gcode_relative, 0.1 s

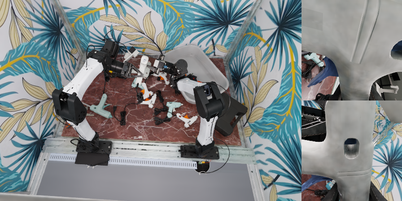R 385 28 338, 13 95 29, 71 -29 64, 40. L 291 44 330, -17 -95 -27, -52 -14 84, 32. Camera -188 -31 951, 48 2 -88, 5 -100 0

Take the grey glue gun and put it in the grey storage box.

T1 G91 G1 X1.7 Y0.0 Z-0.8 A0.1 B0.3 C-0.4 S0.0
T2 G91 G1 X-1.8 Y-0.8 Z0.6 A-0.1 B0.2 C-0.3 S60.3
